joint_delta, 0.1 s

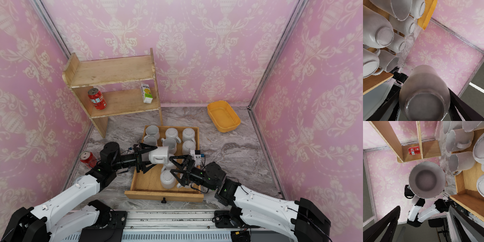R joints 57 51 19 29 -9 98, 164 -16 240, 42 90 -6, -16 1 -99, 94. L joints -26 57 26 16 45 -108, 219 67 226, 30 -94 -18, 50 -1 87, 75. Camera -125 -55 890, 63 0 -77, 0 -100 -1

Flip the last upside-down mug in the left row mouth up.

R477611522609471502501 L500500501499500500487
